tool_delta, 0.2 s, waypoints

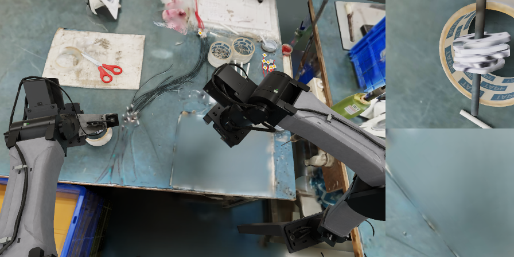R 139 570 246, -15 97 17, 72 22 -65, 54. L -234 614 262, -9 87 49, 18 49 -85, 18. Camera 744, 12 91 39, 99 -13 0

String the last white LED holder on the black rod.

R500500500500500500501 L504503484501502500501
